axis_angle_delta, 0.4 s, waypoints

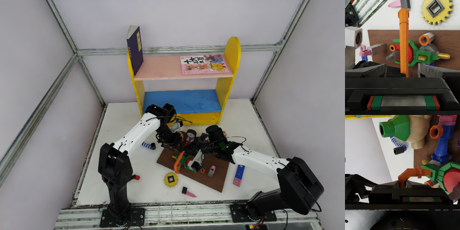R 265 -5 149, 20 85 -50, -29 -43 -85, 14. L 248 41 189, -26 -44 -86, 43 74 -51, 45. Camera -118 62 877, 65 -1 -76, -3 -100 -2

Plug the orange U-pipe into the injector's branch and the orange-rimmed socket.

right position: 0.0 0.0 0.0; gripper: 0.0
left position: -0.4 0.0 -0.4; rotation: 0.30 0.95 0.02 1.8; gripper: 4.6
